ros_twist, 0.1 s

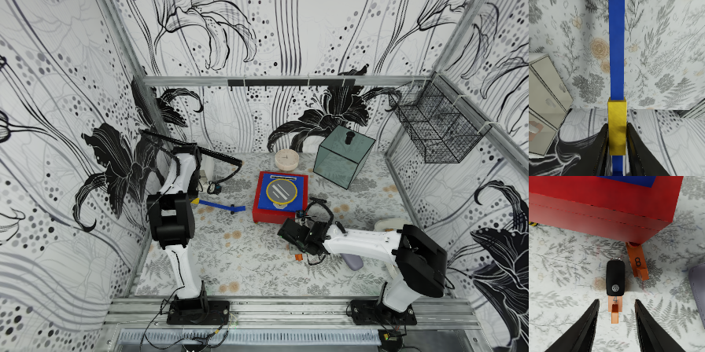R 218 -47 67, 41 2 -91, 6 -100 1, 50. L 376 387 142, -4 29 -96, -100 -7 2, 20. Camera -137 80 901, 63 1 -77, 0 -100 -1

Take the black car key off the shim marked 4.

right_twist: {linear: {x: 0.000, y: 0.000, z: 0.000}, angular: {x: 0.00, y: 0.00, z: 0.00}}
right_gripper: {position: 0.050}
left_twist: {linear: {x: 0.063, y: -0.012, z: -0.017}, angular: {x: 0.00, y: 0.00, z: -0.12}}
left_gripper: {position: 0.004}
